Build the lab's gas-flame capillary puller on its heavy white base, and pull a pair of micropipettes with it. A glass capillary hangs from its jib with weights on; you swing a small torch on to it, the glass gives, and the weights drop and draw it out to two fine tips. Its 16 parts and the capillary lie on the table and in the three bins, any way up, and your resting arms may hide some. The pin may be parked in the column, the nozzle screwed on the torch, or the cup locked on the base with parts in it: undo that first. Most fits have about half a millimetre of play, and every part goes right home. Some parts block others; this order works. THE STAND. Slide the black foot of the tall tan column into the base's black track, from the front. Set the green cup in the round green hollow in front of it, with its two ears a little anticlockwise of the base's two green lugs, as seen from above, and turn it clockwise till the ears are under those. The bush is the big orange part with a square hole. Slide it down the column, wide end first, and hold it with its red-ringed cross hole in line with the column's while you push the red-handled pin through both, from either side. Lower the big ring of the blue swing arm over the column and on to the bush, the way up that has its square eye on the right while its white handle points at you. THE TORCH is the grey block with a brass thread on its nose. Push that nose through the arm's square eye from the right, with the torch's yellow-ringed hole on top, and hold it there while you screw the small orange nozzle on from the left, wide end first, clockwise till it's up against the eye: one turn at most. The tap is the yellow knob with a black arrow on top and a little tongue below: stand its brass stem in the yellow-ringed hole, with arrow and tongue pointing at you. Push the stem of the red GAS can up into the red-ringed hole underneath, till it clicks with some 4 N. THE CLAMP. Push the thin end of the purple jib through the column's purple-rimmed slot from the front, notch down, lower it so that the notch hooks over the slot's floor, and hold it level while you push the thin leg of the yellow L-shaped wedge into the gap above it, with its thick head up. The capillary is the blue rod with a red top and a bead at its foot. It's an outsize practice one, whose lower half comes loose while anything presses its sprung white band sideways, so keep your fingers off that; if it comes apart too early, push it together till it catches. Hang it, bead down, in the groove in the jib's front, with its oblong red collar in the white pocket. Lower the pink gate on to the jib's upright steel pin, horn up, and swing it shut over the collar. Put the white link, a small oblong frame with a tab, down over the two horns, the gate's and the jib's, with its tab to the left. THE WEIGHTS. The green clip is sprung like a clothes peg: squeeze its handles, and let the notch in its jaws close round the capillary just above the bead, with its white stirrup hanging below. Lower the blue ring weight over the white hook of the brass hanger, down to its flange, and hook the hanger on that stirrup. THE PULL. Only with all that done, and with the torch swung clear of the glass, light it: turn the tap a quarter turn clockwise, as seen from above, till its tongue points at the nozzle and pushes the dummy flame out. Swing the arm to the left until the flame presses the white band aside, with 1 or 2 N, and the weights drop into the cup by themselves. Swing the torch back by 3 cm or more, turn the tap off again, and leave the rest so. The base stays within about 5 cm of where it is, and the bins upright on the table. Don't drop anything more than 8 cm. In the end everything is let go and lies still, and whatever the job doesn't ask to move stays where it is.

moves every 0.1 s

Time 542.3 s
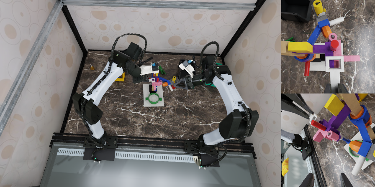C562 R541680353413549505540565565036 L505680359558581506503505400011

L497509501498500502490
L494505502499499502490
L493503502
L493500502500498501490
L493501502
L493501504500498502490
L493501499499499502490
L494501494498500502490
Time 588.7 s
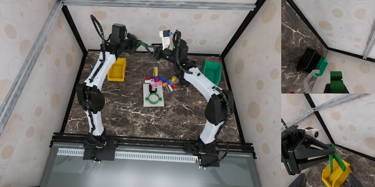C562 R506658403422511562560543568057 L496663416564548561530412538012

R499503501 L495489501498495492490
R499502501 L495485501501497494490
R499502501 L495485501503497496490
R500502501 L495485501503498496490
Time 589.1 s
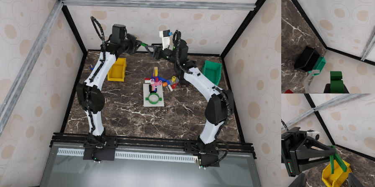C562 R506658403422511562560543568057 L496663416564547560526413541012

R499502501 L495485501503498497490
R499502501 L495487501503498497490
R500502501 L496488499503499498490
R500502501 L498489498503499499490
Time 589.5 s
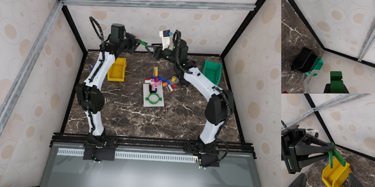C562 R506658403422511562560543568057 L495661417564545562523411540012

R500502501 L499492497
L500497498
L500502500
L500505501
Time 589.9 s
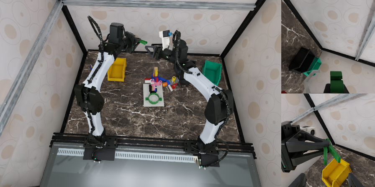C562 R506659403422511562560543568057 L495659416564543563522410538012

L500505501
L500505501
L500505501
L500504501
L501503501
L501503501
L501503501
L500503501
L500502501
L500502501
L500502501
L500502501
R495500504 L500502501
R490500507501499499500 L500502501
R490499507 L500502501
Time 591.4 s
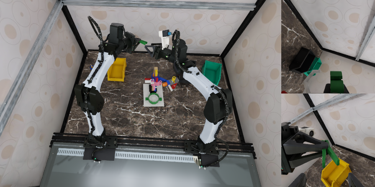C562 R506659405422511562560543568057 L495659416564543563522410538012

R490499506 L500502501
R491497505
R490495505
R491496503
